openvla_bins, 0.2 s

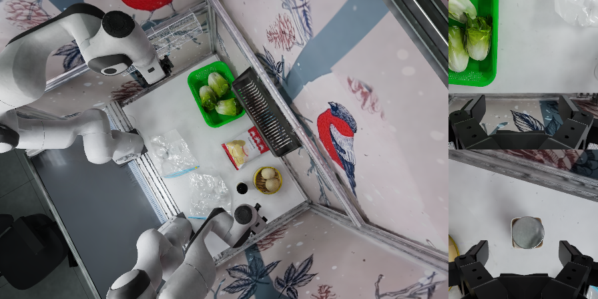R 148 355 1007, 23 32 92, -68 73 -8, 78. L -268 -303 774, -4 0 100, -86 50 -3, 80. Camera 1177, 0 -9 -100

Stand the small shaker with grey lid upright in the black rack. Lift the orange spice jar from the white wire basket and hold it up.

128 128 129 129 128 128 234 114 116 120 131 124 128 240
